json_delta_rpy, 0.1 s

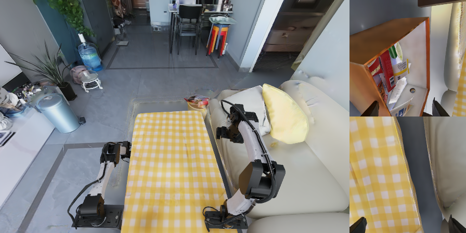R 343 -336 614, 24 0 -97, -14 -99 -3, 91. L 482 197 137, 16 -88 -44, -1 -45 89, 56. Camera -119 -42 1275, 69 -1 -72, 1 -100 2

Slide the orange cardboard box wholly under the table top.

{"right": {"grip": 1.00}, "left": {"position": {"x": 1.5, "y": -2.5, "z": 0.6}, "rotation": {"roll": 0.0, "pitch": -0.1, "yaw": 0.1}}}
